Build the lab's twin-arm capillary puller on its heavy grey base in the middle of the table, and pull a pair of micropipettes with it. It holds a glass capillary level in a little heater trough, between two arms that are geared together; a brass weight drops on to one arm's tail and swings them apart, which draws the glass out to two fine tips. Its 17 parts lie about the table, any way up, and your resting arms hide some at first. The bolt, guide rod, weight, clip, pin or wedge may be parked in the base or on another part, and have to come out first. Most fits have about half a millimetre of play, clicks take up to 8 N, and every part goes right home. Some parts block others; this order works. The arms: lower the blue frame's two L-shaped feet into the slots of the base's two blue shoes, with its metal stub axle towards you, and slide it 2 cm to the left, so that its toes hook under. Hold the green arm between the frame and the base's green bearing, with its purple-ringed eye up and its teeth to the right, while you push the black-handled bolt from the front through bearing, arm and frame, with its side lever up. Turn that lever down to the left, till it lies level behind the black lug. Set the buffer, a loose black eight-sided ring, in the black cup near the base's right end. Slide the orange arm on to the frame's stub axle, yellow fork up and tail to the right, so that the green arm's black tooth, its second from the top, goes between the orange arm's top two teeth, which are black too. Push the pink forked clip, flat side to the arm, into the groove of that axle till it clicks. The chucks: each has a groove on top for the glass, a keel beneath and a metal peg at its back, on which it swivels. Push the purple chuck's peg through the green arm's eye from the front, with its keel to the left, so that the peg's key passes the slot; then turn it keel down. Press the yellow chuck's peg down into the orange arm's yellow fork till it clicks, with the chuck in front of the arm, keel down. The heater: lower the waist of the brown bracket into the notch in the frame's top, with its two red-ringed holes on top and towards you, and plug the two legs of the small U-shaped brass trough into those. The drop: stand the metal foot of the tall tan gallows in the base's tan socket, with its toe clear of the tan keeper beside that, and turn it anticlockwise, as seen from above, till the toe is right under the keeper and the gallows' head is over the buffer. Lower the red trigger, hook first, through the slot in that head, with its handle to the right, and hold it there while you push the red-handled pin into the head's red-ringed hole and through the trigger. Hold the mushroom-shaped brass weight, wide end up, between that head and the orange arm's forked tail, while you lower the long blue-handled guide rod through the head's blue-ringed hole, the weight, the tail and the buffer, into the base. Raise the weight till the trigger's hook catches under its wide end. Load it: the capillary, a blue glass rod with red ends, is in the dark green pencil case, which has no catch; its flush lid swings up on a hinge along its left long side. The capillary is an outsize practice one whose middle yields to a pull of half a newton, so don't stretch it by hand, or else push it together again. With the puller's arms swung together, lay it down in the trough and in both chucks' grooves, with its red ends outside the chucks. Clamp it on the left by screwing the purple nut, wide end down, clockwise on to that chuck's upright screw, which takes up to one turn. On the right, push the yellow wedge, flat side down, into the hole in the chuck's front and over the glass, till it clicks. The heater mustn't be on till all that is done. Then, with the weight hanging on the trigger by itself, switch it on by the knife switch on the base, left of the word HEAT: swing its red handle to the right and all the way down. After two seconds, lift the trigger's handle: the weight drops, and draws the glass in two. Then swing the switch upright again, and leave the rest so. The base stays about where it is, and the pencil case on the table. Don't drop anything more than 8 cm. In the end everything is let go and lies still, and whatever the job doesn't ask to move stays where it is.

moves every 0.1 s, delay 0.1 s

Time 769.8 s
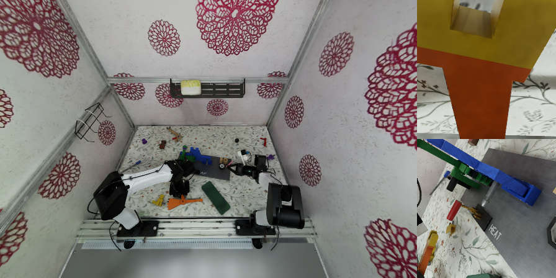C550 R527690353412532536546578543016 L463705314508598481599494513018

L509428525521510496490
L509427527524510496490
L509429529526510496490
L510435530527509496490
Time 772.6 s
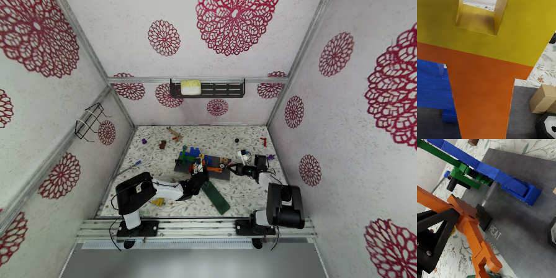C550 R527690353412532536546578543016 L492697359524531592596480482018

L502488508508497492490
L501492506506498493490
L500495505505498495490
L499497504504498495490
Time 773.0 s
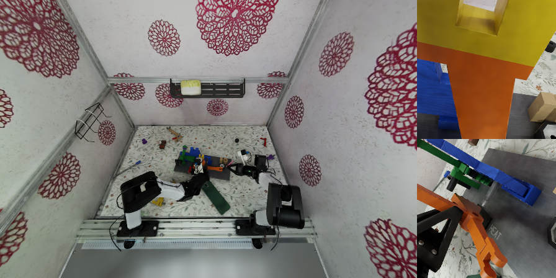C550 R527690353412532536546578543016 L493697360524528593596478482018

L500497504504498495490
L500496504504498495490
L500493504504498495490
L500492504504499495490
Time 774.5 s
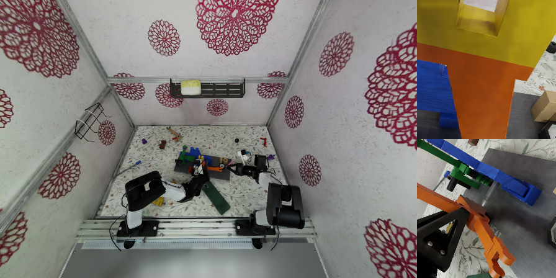C550 R527690353412532536546578543016 L492700360523526594596477483018

L500493503502500497490
L500493503502500497490
L501493503502500497490
L501493503502500497490
L501493503502500497490
L501493503502499497490
L501493503502500497490
L501493503502500497490
L501493503502500497490
L501493503502500497490
L501493503502500497490
L501493503502500497490
L501494502
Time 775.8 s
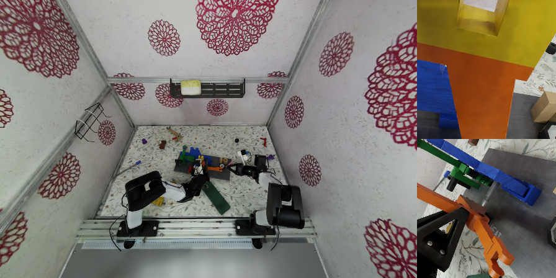C550 R527690353412532536546578543016 L492699360523525594596476483018

L501494502
L501495501
L501495501
L501495502
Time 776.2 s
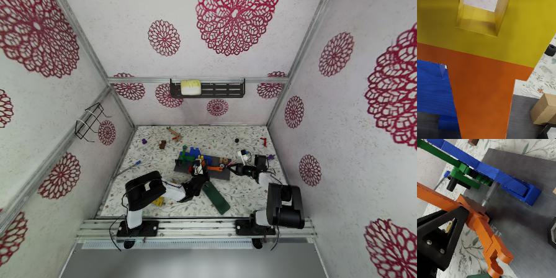C550 R527690353412532536546578543016 L492699361523525594595475483018

L501495503
L501494504
L501494505
L502494505502499499490
L503494505
L503494505
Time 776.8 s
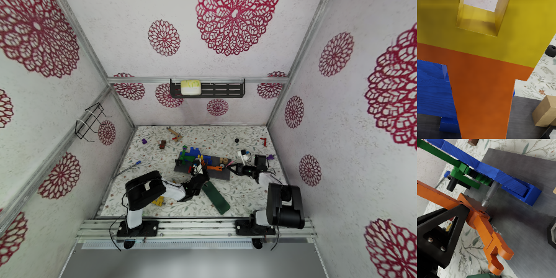C550 R527690353412532536546578543016 L492699361523524594595475483018

L503494505
L503494506
L503494506
L504494506
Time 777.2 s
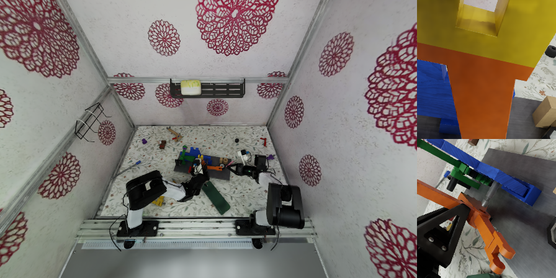C550 R527690353412532536546578543016 L492699362523524594595476483018

L504493506
L505493505
L505492504
L505491504
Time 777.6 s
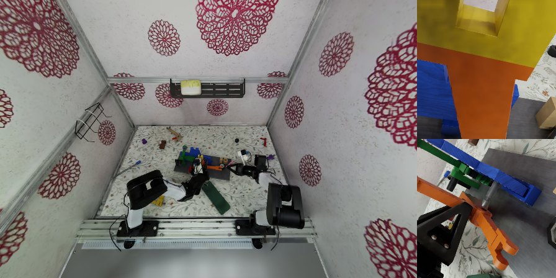C550 R527690353412532536546578543016 L492700362522524594596476483018

L505491504
L505491504
L505491504
L505491504
L505491504
L504492503
L502495501
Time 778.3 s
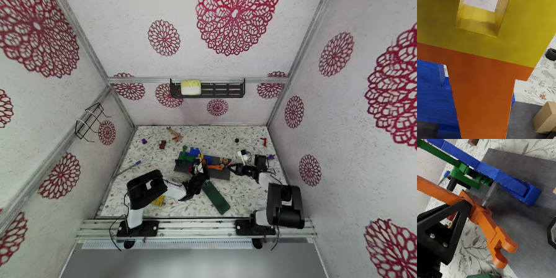C550 R527690353412532536546578543016 L493698363523523595595474483018

L501498500
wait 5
L500499501
L500499502
L500499503
L500499503
L500499503
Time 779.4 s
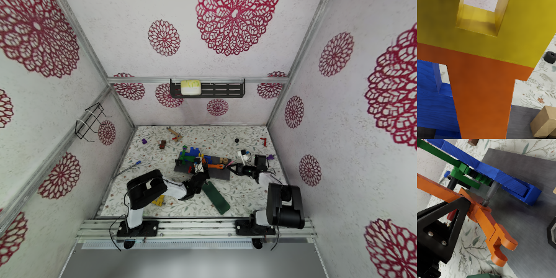C550 R527690353412532536546578543016 L493698364523523595595475483018

L500500503
L500500504
L500499504
L500499504
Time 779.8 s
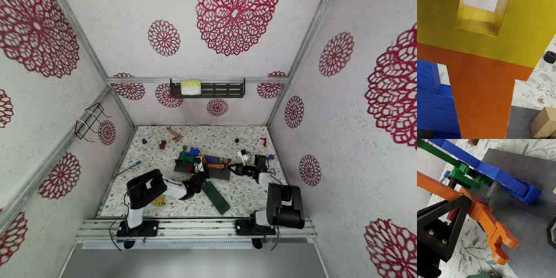C550 R527690353412532536546578543016 L493698364523523594595475483018

L500499504
L500499504
L500499503
L500499502
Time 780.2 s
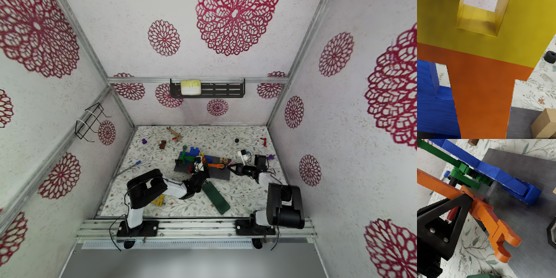C550 R527690353412532536546578543016 L493698365523523594595475483018

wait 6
L500499503
L501499506
L501498508
L501498509
L502499508
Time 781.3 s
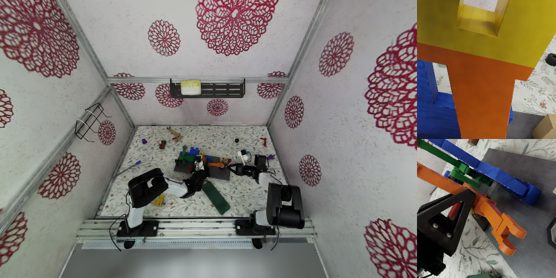C550 R527690353412532536546578543016 L494698367523523595595475483018

L502499508
L501499506
L500500500
hold
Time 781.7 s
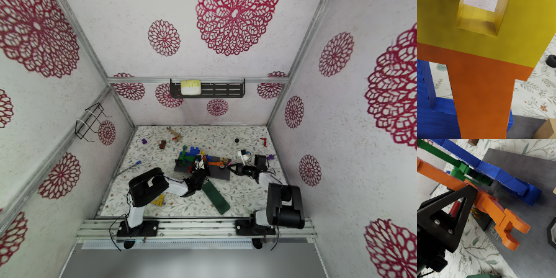C550 R527690353412532536546578543016 L494698368523523595595475483018

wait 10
L500499501
L499497502
L499496503501499499490
L499495504
L499495504
L500495504
L499496504
L499497504501500499490
L498498504500500500490
L497498504
L496497505499499500490
L495496505499497500490
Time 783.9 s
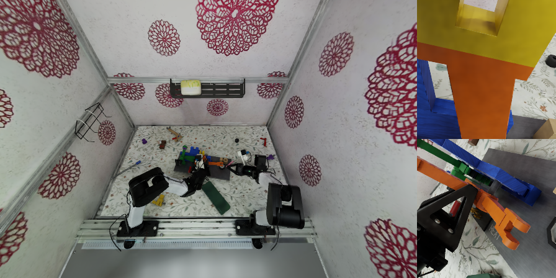C550 R527690353412532536546578543016 L494698368523523595595475483018

L496494505499497499490
L497492504500496499490
L499491503501496499490
L500490502503497499490
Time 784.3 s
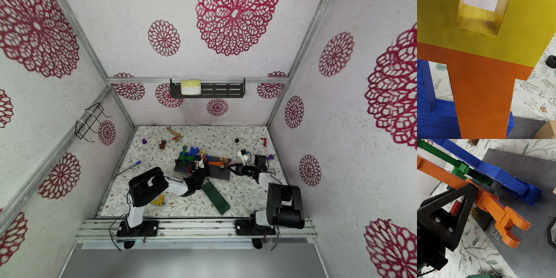C550 R527690353412532536546578543016 L494698369523524594595474484018

L501491501503498499490
L502493500504499499490
L502494499504500499490
L502496499503501500490
L500498500
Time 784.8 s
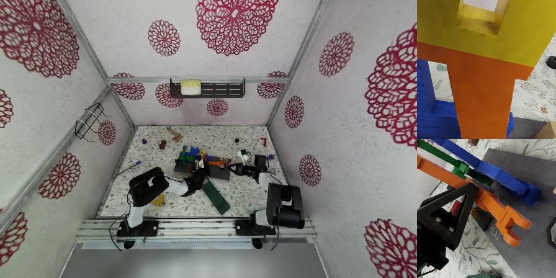C550 R527690353412532536546578543016 L494698369522523595595475484018

L499499501501502500490
L497499502500501500490
L496499502499500501490
L495497503498498501490
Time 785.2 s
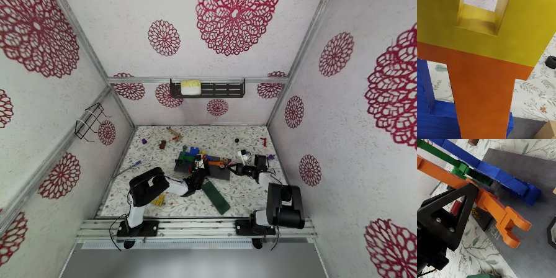C550 R527690353412532536546578543016 L494698369523522595595475483018

L494496504498497501490
L496494503499497500490
L497492501500496500490
L498493499501497500490
L499493499502498501490
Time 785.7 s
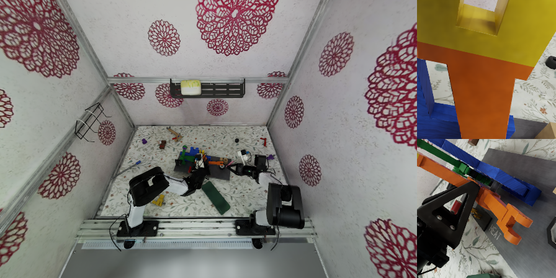C550 R527690353412532536546578543016 L494698370523523594595473483018

L499494499
L499495498
L499495498
L499495498
L499495498
L499495498
L499495499
L498495499
L499496500
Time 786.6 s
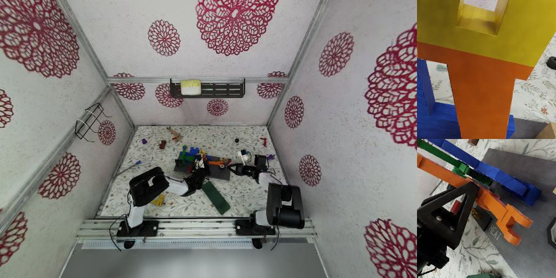C550 R527690353412532536546578543016 L494698369522523595595474484018

L499496500
L499496500
L499496500
L499496500
L499496500
L499496500
L499496500
L499496501
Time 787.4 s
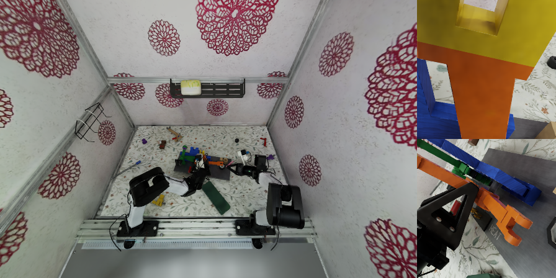C550 R527690353412532536546578543016 L494698369522523595595475484018

L499496501
L499496502
L499496503
L499496504
L499496505500500499490
L499497505
L500497506
L500497507
L500497507499499500490
L500498508
L500498508
L500499508
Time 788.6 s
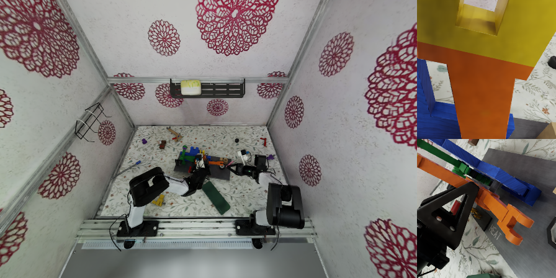C550 R527690353412532536546578543016 L494698369522523595596476484018

L500499509
L500499509
L500499509
L500499509
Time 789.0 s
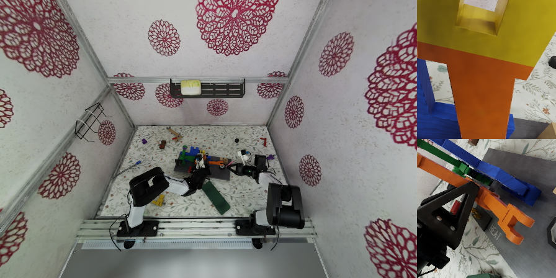C550 R527690353412532536546578543016 L494698369521523595596476484018

L500499508
L500499508
L500499508
L500499507
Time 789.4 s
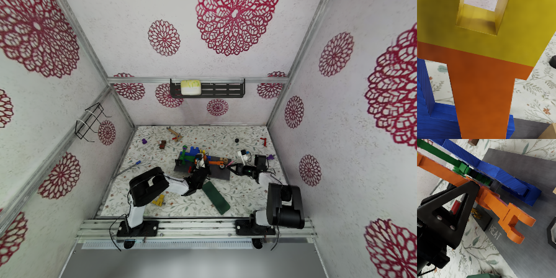C550 R527690353412532536546578543016 L494698370521524595596476485018

L500499507
L499498506
L499497505
L498497504
L497496504500499498490
L498496503
L499496503
L498497503
L498499503500500499490
L496499503
L495500504499499500490
L494499505
L492498505499498499490
L493494506500497498490
L494491506501497497490
L497490505501498496490
L499488504502498494490
L501490503501499494490
L503491502501500494490
L503494502501501496490
L502497501501502497490
L500500502500502499490
L498503502499501500490
L496503503
L493502504499499501490
L493500505
L492497505500498501490
L494495505500498500490
L496492505501498499490
L498492504501499498490
L499493503
L499494503
L498496503500500498490
L498496503
L498496503
L498496503
L498496503
L498496503
L498496503
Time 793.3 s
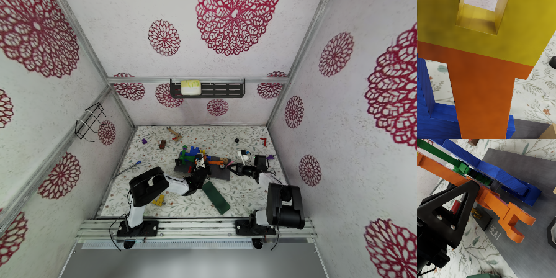C550 R527690353412532536546578543016 L494698370521524595596476485018

L498496502
L498496502
L498496501
L498496501
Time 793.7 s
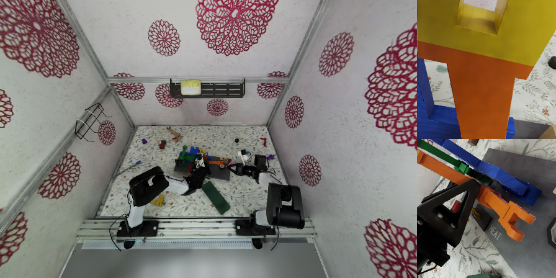C550 R527690353412532536546578543016 L494698370522524595595475484018

L498496501
L498496500
L498496500
L498496500
L498496500
L498496500
L498496500
L498497500
L498497500
L498497500
L498497500
L498497500
L499498500
hold
L500499500
L500500500500500500490
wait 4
L500500499
L499499498
L499499496
L499499495
L499500494
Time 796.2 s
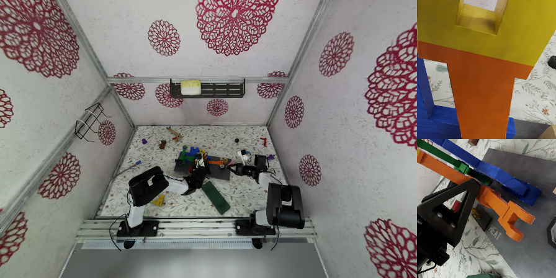C550 R527690353412532536546578543016 L494698370522525594595474484018

L498500492
L498500491
L498500490501498501490
L498500492
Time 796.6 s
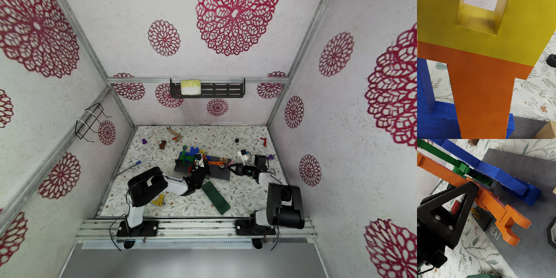C550 R527690353412532536546578543016 L494698369523525594595474484018

L499500493
L499500494
L499500495
L499500495
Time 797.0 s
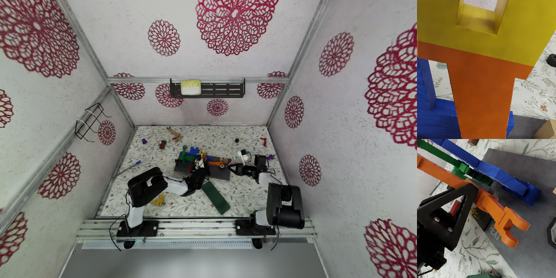C550 R527690353412532536546578543016 L494698369523525594595474484018

L499500495
L499500495
L499500495
L499500495
L499500497
hold
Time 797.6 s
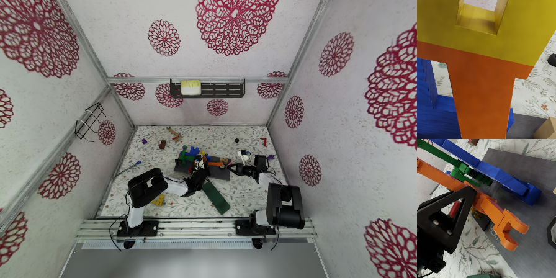C550 R527690353412532536546578543016 L494698367521524595596475485018

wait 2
L499500501
L500500502
L500500503
L500500504
L500500505
L500500506
L501500506
L501500507
L501500508
L501500509
L501500509
L501500510
L502500511499500500490
L502500512
L502500512
L501501512
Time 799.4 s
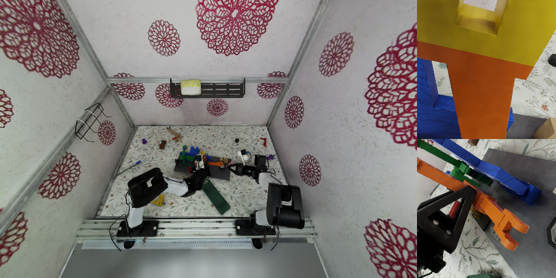C550 R527690353412532536546578543016 L494698368521525595596475485018

L502501513
L502500513
L502500513
L502501514
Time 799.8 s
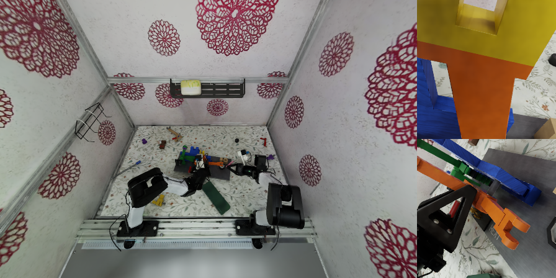C550 R527690353412532536546578543016 L494698368521525595596475485018

L502500514
L502500513
L501500512
L501500512
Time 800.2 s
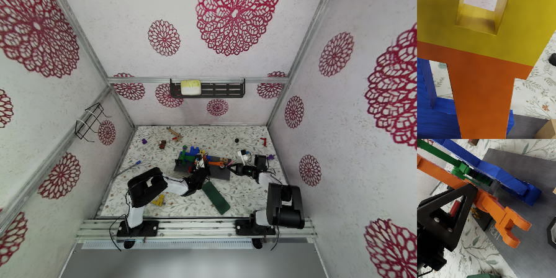C550 R527690353412532536546578543016 L494698369521525594596475485018

L501500512
L501500512
L501500512
L501500512
L501500511
L501500508
L500500505
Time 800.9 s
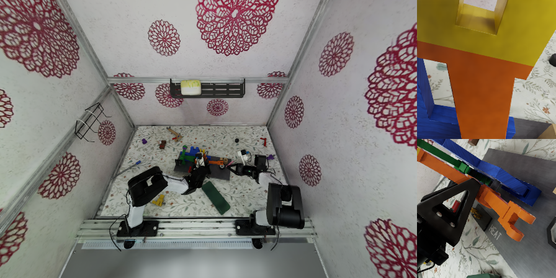C550 R527690353412532536546578543016 L494698371522526594596475485018

L500500503
L500500502
L500499503
L499498503502498499490
L499497504502498499490
L499497504502498498490
L500497503502498498490
L501497503502499498490
L500499503502499499490
L500501503501499500490
L498502503
L496503504501498501490
L495501504501497501490
L493499505501496501490
L494495506502496499490
L495491506503496497490
L499489505503496496490
L502488504503497494490
L504489503503498494490
L506491501503500494490
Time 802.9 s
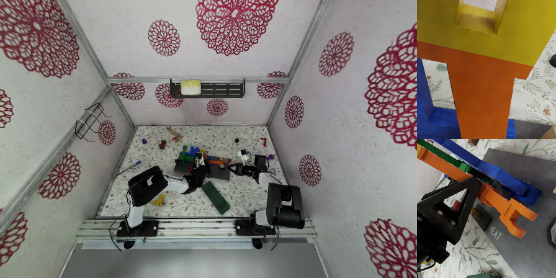C550 R527690353412532536546578543016 L495698371522526594596475485018

L506495500503500496490
L506499500502501497490
L503502500501501499490
L500506501501500501490
L497506501500499502490
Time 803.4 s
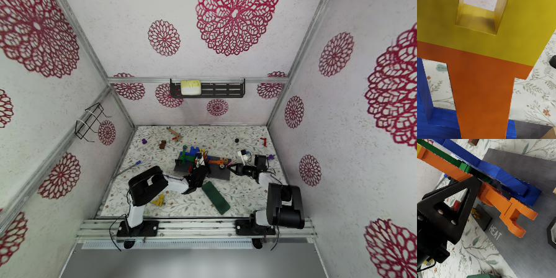C550 R527690353412532536546578543016 L495698371522526594596474485018

L494506502500498503490
L493502503500497503490
L492499504501496502490
L495496504502496501490
L497493503502497499490
L499493502502498499490
L501494501502498498490
L500496501
L500497501502499499490
L500497501
L500497501
L500497501
L500497501
L500497501
L500497501
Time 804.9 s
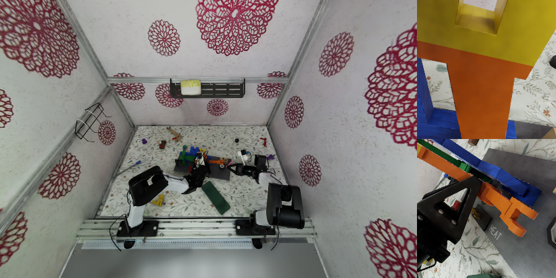C550 R527690353412532536546578543016 L495698371522526594596475485018

L500498501
L500497501
L500498501
L500497500
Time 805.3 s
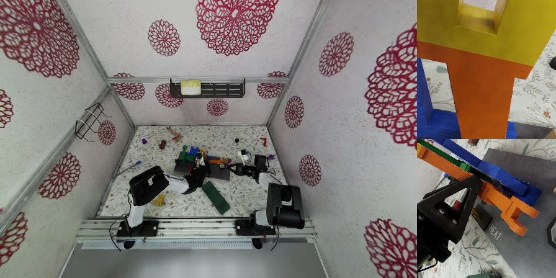C550 R527690353412532536546578543016 L495698372522525594596474485018

L500497500
L500499503
L501499506500500500490
L502500508
L500500500
L500500500
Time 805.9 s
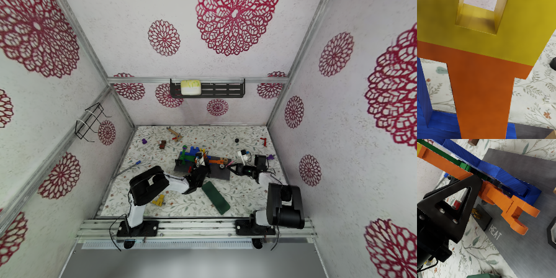C550 R527690353412532536546578543016 L495698372521525595596475485018

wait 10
L500499501
L499497503500499499490
L499495505
L499494506501498498490
L499494506
L500494505501499499490
L500495505501500500490
L500496505
L498497505501500501490
L497497506500499502490
L496496506
L495495507499497501490
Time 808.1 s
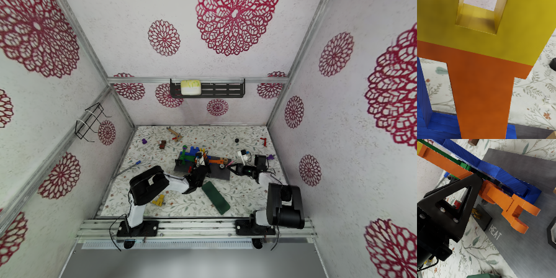C550 R527690353412532536546578543016 L495698372522525594595474485018

L495492506500496499490
L495489506501495497490
L497489504502496496490
L499488503503496494490
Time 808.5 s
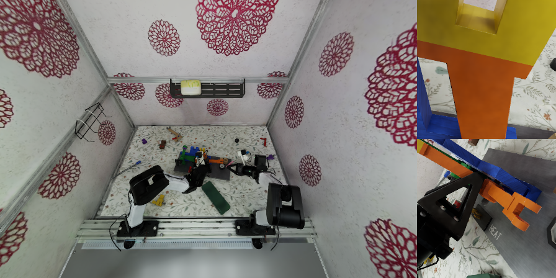C550 R527690353412532536546578543016 L495698373521525594595474485018

L501489502503498495490
L503490501504499495490
L502493501504500496490
L502495501503501497490
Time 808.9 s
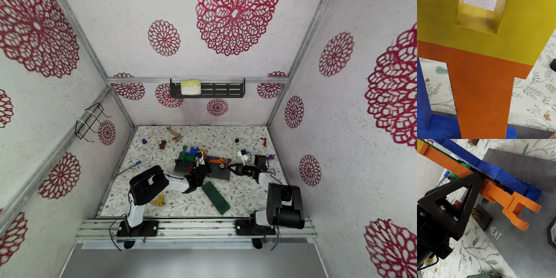C550 R527690353412532536546578543016 L495698373521525594595473486018

L500497501502501499490
L499500501501502501490
L497499502500501502490
L495499503500499504490
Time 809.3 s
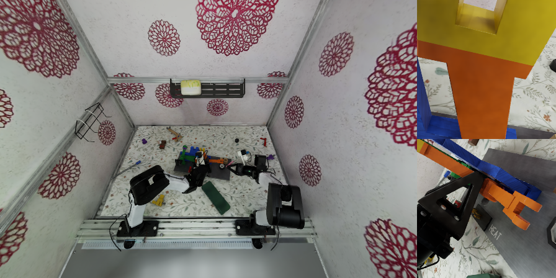C550 R527690353412532536546578543016 L495698373522525594595473485018

L494497503500498504490
L494495503500497504490
L496493502501496503490
L497491502501496501490
L498491501502497500490
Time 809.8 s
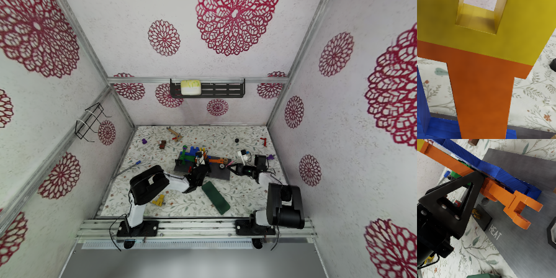C550 R527690353412532536546578543016 L495698373522525594595474485018

L499492500502497499490
L499493500502498499490
L498494500
L498494500
L498494500
L498494500
L498494500
L498494500
L498494500
L498494500
L498494500
L498495500
L498495501
L498495501
L498493503502498498490
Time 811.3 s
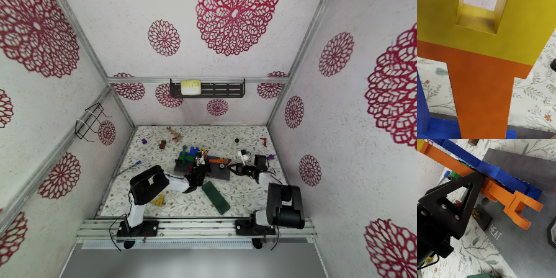C550 R527690353412532536546578543016 L495698373521525594595474485018

L497492506502498498490
L497491507502497498490
L497490509503497497490
L497490509503497497490
L498490508503498497490
L498491508503498498490
L497492508503499498490
L496493509502499498490
L496493509501498498490
L495492510501497498490
L494491510501496498490
L494489510501496498490
L495487510502495497490
L497486509503495496490
L499485509504495496490
L500486508504496496490
L501487507505497496490
L501489507504499497490
L500491507504500497490
L499493507503500498490
L497495508502500498490
L496495508501499498490
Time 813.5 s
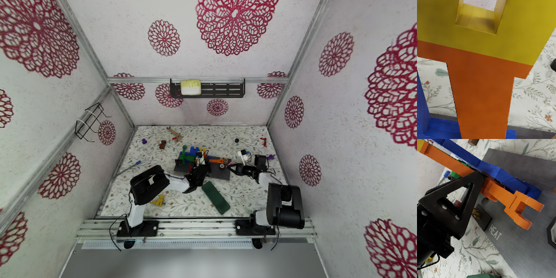C550 R527690353412532536546578543016 L495698373521525594596475485018

L495494509500499498490
L494493510500498498490
L493491510500496498490
L495489510501496497490
L496488509501496496490
L497488509502496497490
L498489508502497497490
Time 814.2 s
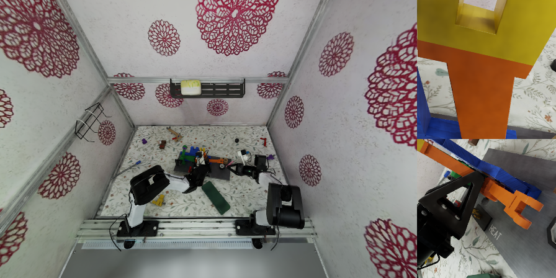C550 R527690353412532536546578543016 L495698373521525595596474485018

L498489508502498497490
L498490508502498498490
L498490508502498498490
L498490508502498498490
L498490508502498498490
L498490508502498498490
L499493506501499498490
L500495505501499499490
L501498503500500500490
L502500501499501501490
L502502501
L502501501
L502501501
L502501501
L502501501
L502501501
L502501501
L502501501
L502501501
L502501501
hold
